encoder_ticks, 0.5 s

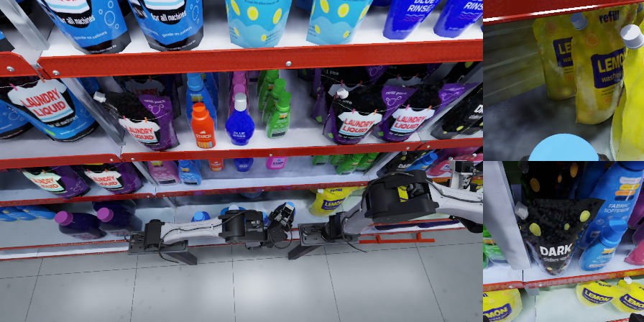R joints -98 88 77 -76 -55 -93, 101 -598 228, 81 -14 -57, -11 -99 8, 92. L joints -89 170 82 76 -52 -10, 140 -206 -117, 79 -60 -14, -61 -79 -1, 40. Camera -164 21 941, 46 -3 -89, -5 -100 0
929,3047,2919,1180,1427,990,92,1035,3987,2975,2912,1459,1933,40

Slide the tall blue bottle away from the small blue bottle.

929,3047,2919,1180,1427,990,92,1034,3960,2955,2898,1459,1931,0
